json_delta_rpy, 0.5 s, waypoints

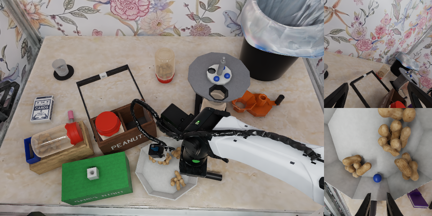R 196 -62 67, 1 4 -100, 99 -12 0, 25. L 323 392 261, 86 -51 7, -46 -70 55, 92. Camera 3 -1 710, 51 3 -86, 3 -100 -2

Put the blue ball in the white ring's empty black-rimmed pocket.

{"right": {"position": {"x": -0.4, "y": 2.9, "z": -34.9}, "rotation": {"roll": -2.2, "pitch": 0.2, "yaw": 1.6}}, "left": {"position": {"x": 0.0, "y": -0.2, "z": 0.0}, "grip": 0.96}}
